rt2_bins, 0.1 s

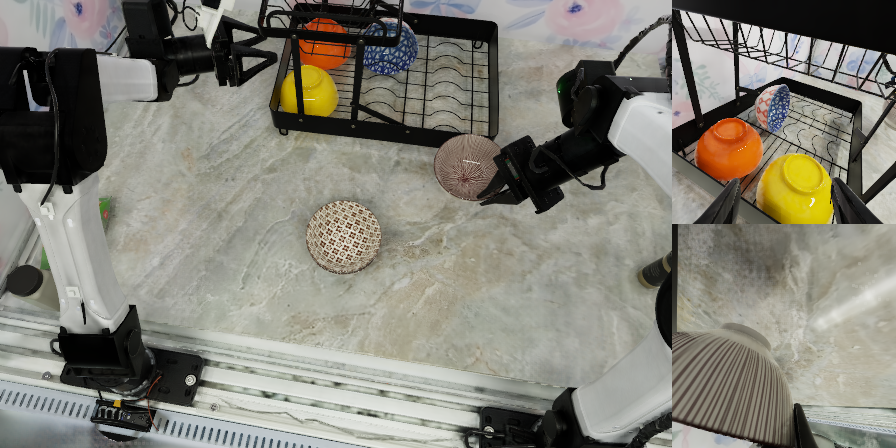R 325 -179 108, -5 51 -86, -73 -60 -31, 7. L 533 213 145, 45 -88 -13, -87 -47 16, 63. Camera -39 -8 718, 42 7 -91, 16 -99 0

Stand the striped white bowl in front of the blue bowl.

0 136 130 134 122 116 133 255 128 128 128 128 128 128 79
